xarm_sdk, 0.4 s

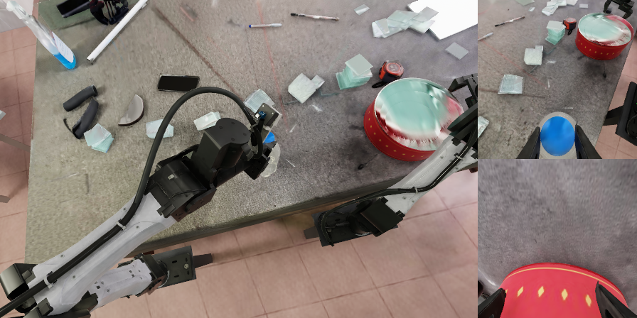R 257 -698 60, 16 10 -98, -99 0 -16, 88. L 216 -81 264, 43 -69 -58, -85 -52 0, 32. Camera -1 -12 776, 35 0 -94, -23 -97 -9
right.set_servo_cartesian([256.7, -697.8, 59.7, -171.0, 5.5, -89.1])
right.set_gripper_position(815)
left.set_servo_cartesian([215.7, -80.8, 264.1, -179.5, -54.6, -59.0])
left.set_gripper_position(293)

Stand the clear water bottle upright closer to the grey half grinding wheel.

right.set_servo_cartesian([250.8, -690.6, 62.5, -171.9, 6.7, -88.7])
right.set_gripper_position(814)
left.set_servo_cartesian([220.1, -82.1, 287.7, -179.1, -57.0, -60.0])
left.set_gripper_position(126)
